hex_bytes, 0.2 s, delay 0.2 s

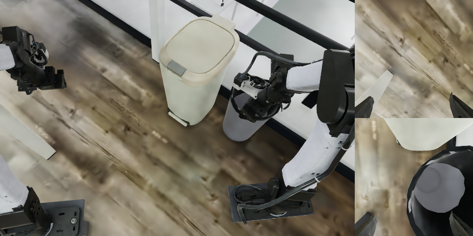R 276 753 428, -24 94 24, 62 -4 78, 91. L -405 714 472, 0 96 29, 100 -3 10, 92. Camera 1080, 3 89 45, 100 -3 0

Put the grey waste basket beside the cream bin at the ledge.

83B7F663B7FA8047FD002800800800800800800000
